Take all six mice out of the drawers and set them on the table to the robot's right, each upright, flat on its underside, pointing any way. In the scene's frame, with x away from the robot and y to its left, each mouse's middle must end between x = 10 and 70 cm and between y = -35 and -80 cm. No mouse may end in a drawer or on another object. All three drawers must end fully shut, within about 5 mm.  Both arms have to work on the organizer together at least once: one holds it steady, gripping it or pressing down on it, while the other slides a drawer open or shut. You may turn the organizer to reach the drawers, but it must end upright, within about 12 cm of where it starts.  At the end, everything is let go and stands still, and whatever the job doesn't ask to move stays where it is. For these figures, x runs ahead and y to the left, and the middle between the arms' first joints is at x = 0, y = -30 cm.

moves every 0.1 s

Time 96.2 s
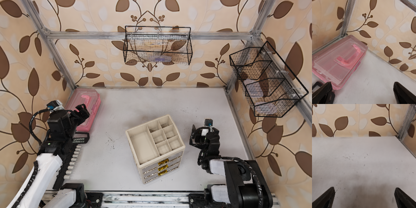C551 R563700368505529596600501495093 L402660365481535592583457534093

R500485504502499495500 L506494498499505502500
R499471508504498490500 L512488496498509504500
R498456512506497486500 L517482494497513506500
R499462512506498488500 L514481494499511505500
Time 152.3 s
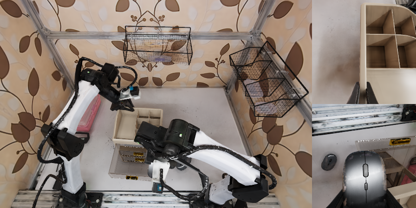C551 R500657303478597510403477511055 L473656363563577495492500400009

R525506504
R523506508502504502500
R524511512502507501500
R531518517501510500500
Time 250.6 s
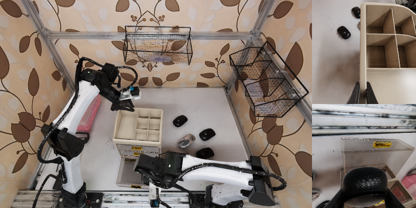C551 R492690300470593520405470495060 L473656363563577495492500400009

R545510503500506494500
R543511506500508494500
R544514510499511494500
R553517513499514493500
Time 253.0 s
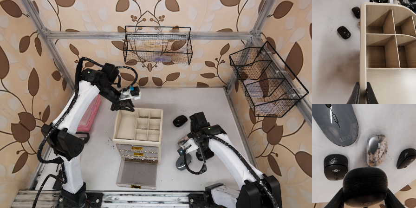C551 R550698342503594534448473581060 L473656363563577495492500400009

R514504534500505498500
R514505533500504498500
R515505534500504498500
R519506541499505498500
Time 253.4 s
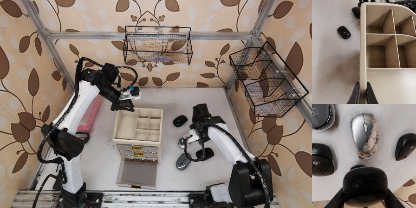C551 R556698355507594534456472585060 L473656363563577495492500400009

R515506533499503498500
R514506532499502498500
R515507533499502498500
R518508540498503498500
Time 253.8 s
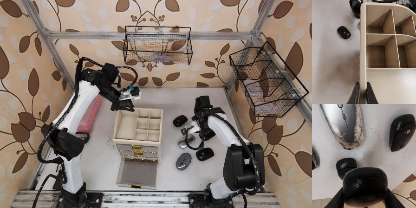C551 R560698367509593535460472587060 L473656363563577495492500400009

R515509531498502498500
R515509530498502499500
R516508531498501499500
R519509538497502499500
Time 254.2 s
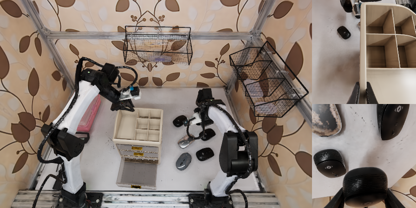C551 R565698379511593536464470588060 L473656363563577495492500400009

R515511527496501499500
R513519524494501499500
R513525523492500499500
R515528526492501499500
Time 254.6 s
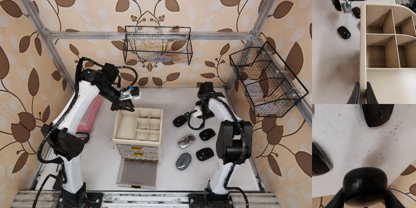C551 R569700391512593536467470589060 L473656363563577495492500400009

R513538515489500499500
R508542502487499499500
R503543495486498499500
R502536493488498499500
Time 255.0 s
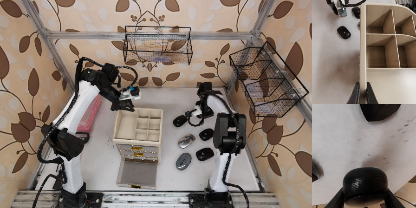C551 R571709395513595529468477592060 L473656363563577495492500400009

R502531493489498500500
R502527493491498500500
R502526494491498500500
R502526492491498499500
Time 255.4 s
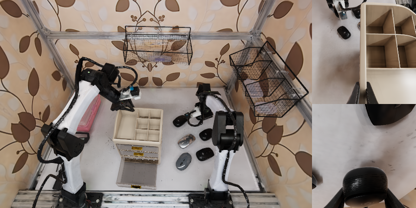C551 R570713395513596525468480593060 L473656363563577495492500400009

R503523493492498499500
R503522492492498499500
R503521493493498499500
R503523493492498500500
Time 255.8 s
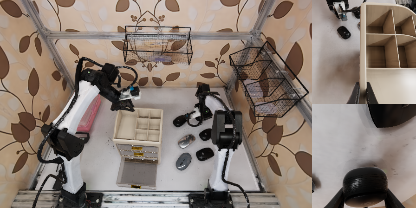C551 R570716395513597523468482593060 L473656363563577495492500400009

R503524493492498500500
R503522493492498500500
R503518492493499499500
R503515492494499499522
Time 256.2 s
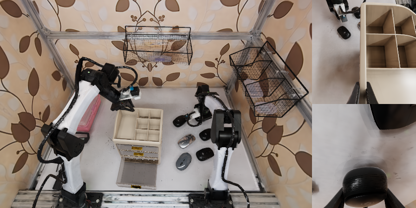C551 R571718395512597521468484593063 L473656363563577495492500400009

R503514492494499499522
R503514492494499500515
R503514492494499499500
R503514491494499499500
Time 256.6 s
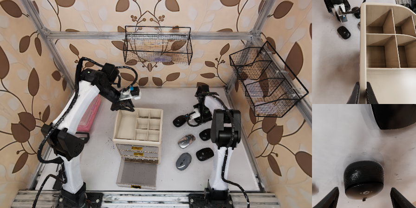C551 R571719395512597520468485593080 L473656363563577495492500400009

R502512492495499500500
R502507494497499500500
R501503496
R500502497
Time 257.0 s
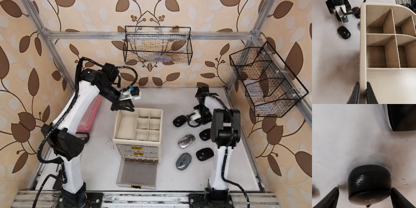C551 R571721394513598518467487593080 L473656363563577495492500400009

R499502497
R499502497
R499502497
R499501498
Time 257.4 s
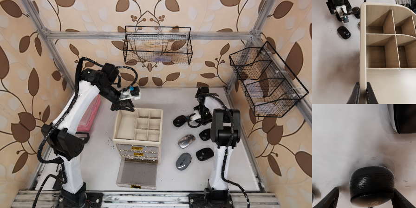C551 R571722393513598517467488594080 L473656363563577495492500400009

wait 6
R499498501
hold
hold
R500483501504500500500
R500467501508500500500
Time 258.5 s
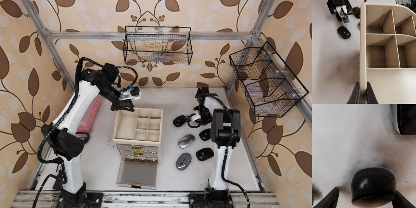C551 R571721393512598516467489594080 L473656363563577495492500400009

R499445497507502498500
R498425496506504496500
R496437483504504496500
R493456469502504495500
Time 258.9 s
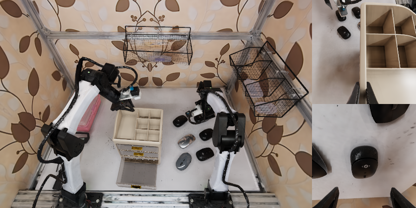C551 R570705391514596522468483593081 L473656363563577495492500400009

R491478453499504495500
R494490463498504496500
R495492467500504496500
R495491468501504496500
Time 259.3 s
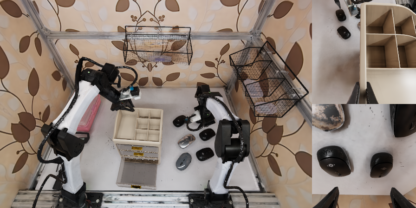C551 R567703377517597518468488594081 L473656363563577495492500400009

R493490460502504495500
R494487473504503496500
R495487473504503496500
R496490470503503496500
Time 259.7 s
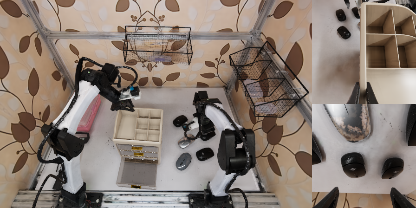C551 R564701366519597517468490594081 L473656363563577495492500400009

R494492461502503496500
R495491471503503496500
R495490471503502496500
R495492467502502496500
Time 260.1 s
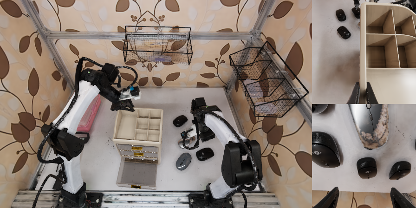C551 R562700357521596518468489594081 L473656363563577495492500400009

R493494459501502495500
R496493468501502496500
R496493468501501496500
R495495466501500495500
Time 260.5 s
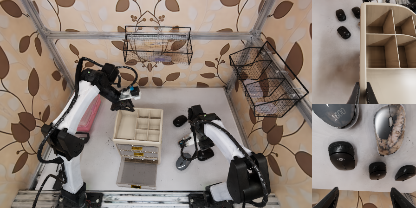C551 R558699344523596518465491593081 L473656363563577495492500400009

R491495457501498495500
R494494467501499496500
R494494468501498496500
R491496467501495495500
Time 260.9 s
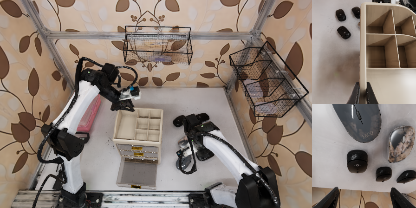C551 R554698333524595520459491591081 L473656363563577495492500400009

R486498460500492494500
R492497469501495495500
R492497471501493495500
R489497470502490495500
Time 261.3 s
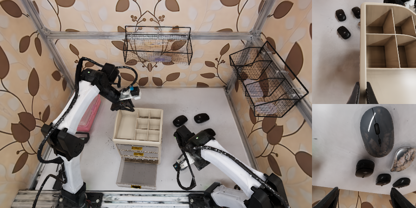C551 R548698322524594523447493584081 L473656363563577495492500400009

R490497474502490496500
R489497475502488496500
R488498476502486496500
R482499473502481495500
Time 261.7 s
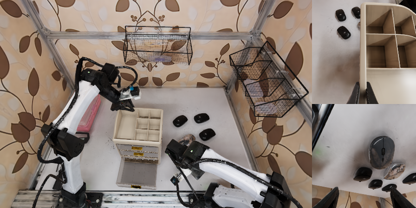C551 R542698315522594527433494574081 L473656363563577495492500400009

R482498474503480496500
R483498476504481496500
R483498477504481497500
R482499477504481497500
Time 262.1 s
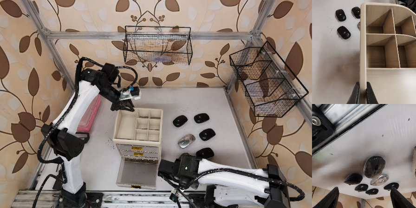C551 R533699304514593534414495550081 L473656363563577495492500400009

R481499478504480497500
R478499477505480497500
R475498477505480498500
R470496475505480499500
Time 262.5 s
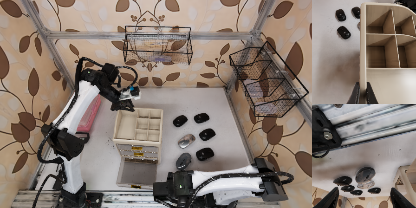C551 R527700294510592538403500525081 L473656363563577495492500400009

R465494474505481501500
R470493482505486503500
R469495482505489504500
R466496481505489504500
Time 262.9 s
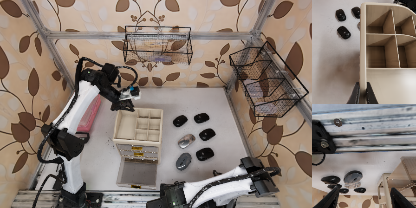C551 R519701287505591542400502507081 L473656363563577495492500400009

R461496477505488504500
R455499479505491504500
R452500484505495504500
R450502487505497504500
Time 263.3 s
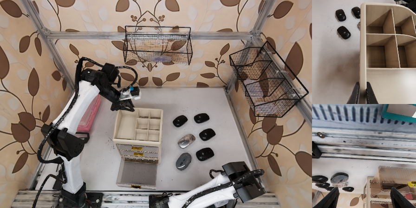C551 R507702280501589545400503497081 L473656363563577495492500400009

R461501492504498504500
R462502498504501504494
R459504503505503503494
R452507505506505503494
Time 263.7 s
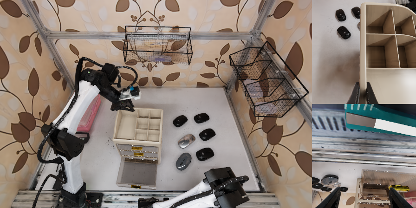C551 R496705277501588547400502498075 L473656363563577495492500400009

R461505507505504503500
R463505510505505503493
R462505513505506502494
R455508515506508502500
